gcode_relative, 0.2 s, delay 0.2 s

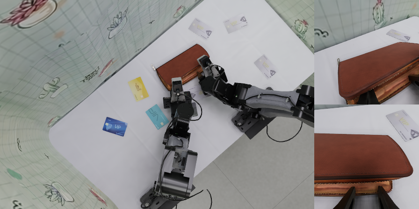R 244 -172 18, 70 -11 -70, -15 -99 1, 37. L 279 -57 48, 75 -53 -40, -57 -82 2, 0. Camera 173 115 1280, 7 -5 -100, -65 -76 0

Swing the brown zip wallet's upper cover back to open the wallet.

T1 G91 G1 X0.3 Y-0.3 Z-0.3 A0.1 B0.1 C0.3 S35.5
T2 G91 G1 X0.0 Y-0.3 Z0.5 A-0.2 B0.1 C-0.1 S0.0
